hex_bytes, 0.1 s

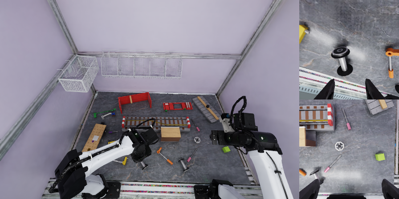R 372 621 266, 1 91 42, 100 0 -2, 92. L -34 758 210, 9 100 1, 88 -8 47, 45. Camera 859, 1 77 64, 100 -1 0

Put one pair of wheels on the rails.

8008008008008008000007DE7E781F8168087DA837
